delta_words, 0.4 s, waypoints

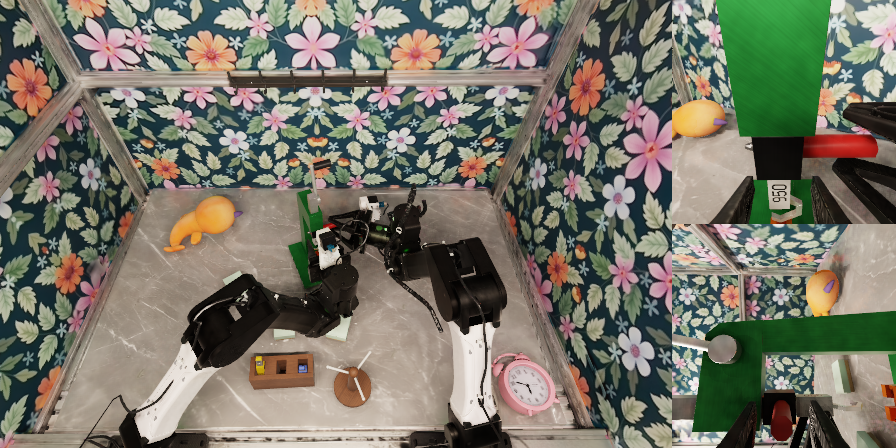R -12 715 589, -95 1 30, 1 100 0, 36. L -51 747 561, -36 -1 93, 93 0 36, 41. Camera 885, -1 77 64, 100 1 0

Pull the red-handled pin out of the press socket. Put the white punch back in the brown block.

R down 1 tipaway 0 close 28 L right 0 tipaway 0 close 28
